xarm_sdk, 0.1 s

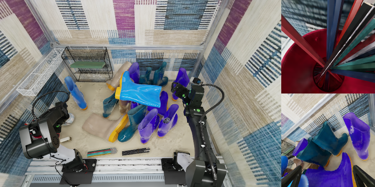R 377 -319 320, 96 13 -26, -5 -82 -57, 93. L 180 528 102, -27 73 -63, 94 34 -2, 90. Camera -133 -68 868, 64 -1 -77, -1 -100 1
right.set_servo_cartesian([376.7, -318.8, 319.8, -114.5, -51.3, -62.9])
right.set_gripper_position(850)
left.set_servo_cartesian([180.5, 527.8, 101.5, -178.4, -50.8, 108.5])
left.set_gripper_position(826)

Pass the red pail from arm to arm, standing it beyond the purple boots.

right.set_servo_cartesian([376.7, -318.7, 320.1, -114.4, -51.3, -62.9])
left.set_servo_cartesian([181.9, 520.2, 149.7, -179.8, -53.3, 105.1])
left.set_gripper_position(732)
